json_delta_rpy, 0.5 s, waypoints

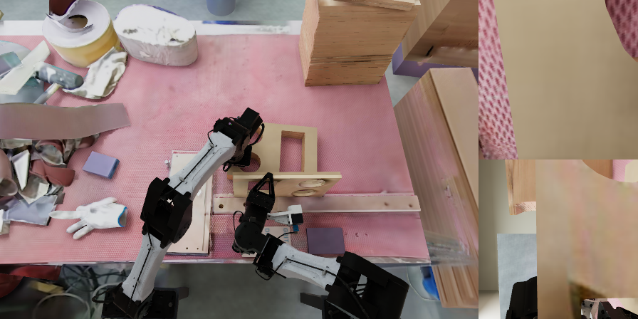R 322 -32 188, 95 -31 0, -1 0 -100, 24. L 427 67 40, 11 3 -99, -9 -100 -4, 33. Camera 77 40 917, 38 1 -93, 4 -100 1

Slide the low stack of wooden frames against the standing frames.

{"right": {"position": {"x": 0.1, "y": -2.0, "z": 8.0}, "rotation": {"roll": 3.1, "pitch": -1.4, "yaw": -0.6}, "grip": 0.00}, "left": {"position": {"x": -50.8, "y": 17.8, "z": 6.0}, "rotation": {"roll": 2.0, "pitch": 7.2, "yaw": 2.2}, "grip": 0.00}}
